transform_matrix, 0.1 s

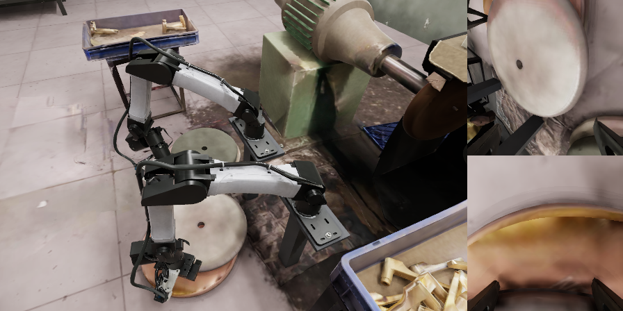R -346 -51 53, 4 0 -100, -75 66 -3, 92. L -271 242 165, 16 -59 -79, -20 77 -61, 92. Camera -323 -420 952, 28 63 -73, 92 -40 0
right matrix: -0.656 -0.754 0.041 -0.346 -0.754 0.657 0.004 -0.051 -0.030 -0.029 -0.999 0.053; gripper: 0.092
left matrix: -0.967 -0.199 0.161 -0.271 -0.256 0.767 -0.588 0.242 -0.007 -0.610 -0.793 0.165; gripper: 0.092

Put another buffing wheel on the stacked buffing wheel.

right matrix: -0.655 -0.749 0.105 -0.310 -0.746 0.662 0.073 -0.015 -0.124 -0.031 -0.992 0.058
left matrix: -0.967 -0.199 0.160 -0.271 -0.256 0.768 -0.588 0.242 -0.006 -0.609 -0.793 0.165
